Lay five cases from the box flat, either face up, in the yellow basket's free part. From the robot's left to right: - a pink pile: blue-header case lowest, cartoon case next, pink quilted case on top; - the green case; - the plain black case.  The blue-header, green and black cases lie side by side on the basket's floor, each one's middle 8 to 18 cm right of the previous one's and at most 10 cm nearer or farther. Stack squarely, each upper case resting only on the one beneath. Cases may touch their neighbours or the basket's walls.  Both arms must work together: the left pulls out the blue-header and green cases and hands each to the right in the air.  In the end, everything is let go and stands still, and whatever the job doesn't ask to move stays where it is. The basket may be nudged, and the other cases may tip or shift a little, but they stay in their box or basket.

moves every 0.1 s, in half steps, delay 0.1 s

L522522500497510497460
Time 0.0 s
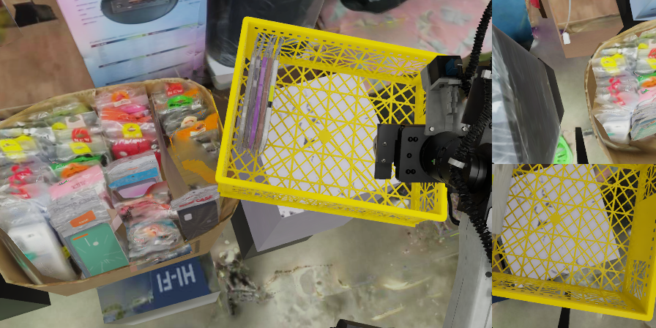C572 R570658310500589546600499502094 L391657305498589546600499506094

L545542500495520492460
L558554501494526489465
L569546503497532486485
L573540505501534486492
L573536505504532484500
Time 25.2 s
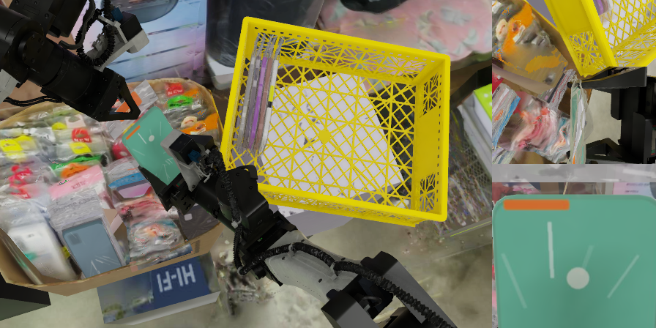C572 R481696319425522562564503576077 L475676326559581495567448448022

hold
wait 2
R512480518491504490490 L494492500503498499500
R527460534480506479490 L488486498
R528458532480506479490 L488486498
R540464530478518481490 L483478495506496496500
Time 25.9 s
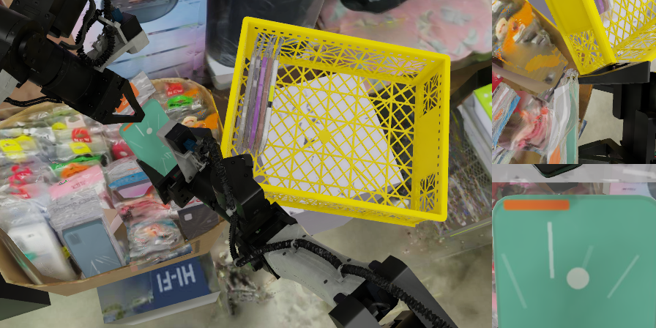C572 R481692323427527563566504575076 L475676326559581495568448448034

R543498521471524476490 L479470494507496494500
R549516528465536474490 L478462491509496493500
R554506532466544478490 L476456501513494490500
R555498534469550481490 L475462503512494492500
R559500536468552483490 L474464507512494492500
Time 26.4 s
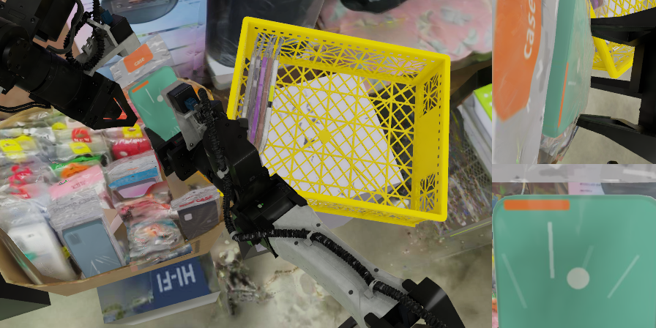C572 R486686331442541570578506562076 L473673323560580496568447448034

R559504536468554483490 L497496501519502490506
R558516533467554481490 L516528491526510489506
R559526531465554480490 L533548487533518487500
R558526527463554479490 L548546497544522485500
R559520525465554480490 L561542502550526481500
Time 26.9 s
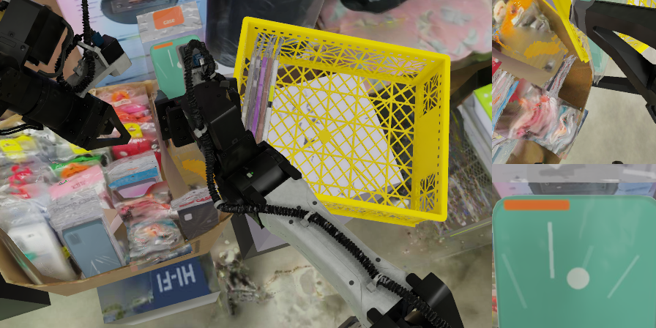C572 R492680341467553578594508534076 L471680318561579498566448445039

R561516524465554480490 L561540504552526482500
R585522514465552480490 L559538508555524481500
R609528506463552479490 L558538510555524481500
R623538488466540482490 L554530510552522482500
R628540479470530484490 L550522515549518485500
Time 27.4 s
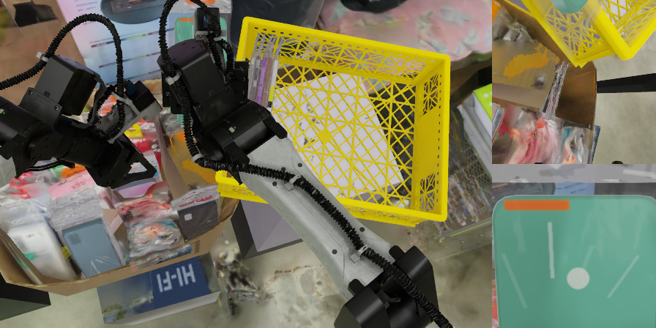C572 R500678348492566575600506506076 L480694311566575501552455428039

R626542468473520485490 L542514519548516487500
R594532463480512490490 L531498525541510488500
R588520455483506493490 L529500520539510489500
R586510456486502497490 L530506518539510489500
R597514454484500498490 L533520509539512489500
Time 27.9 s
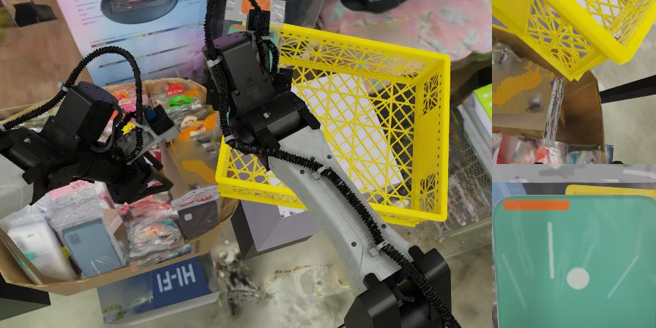C572 R518684347504573568600502492076 L486701309570571505543463417039

R579512462486500497490 L528512511533510492500
R574516460484496496490 L527512515533510492500
R575522456483494495490 L528518517535508492500
R587526452482496497490 L529538509533510493500
R572518457484496496490 L524532509527508496500
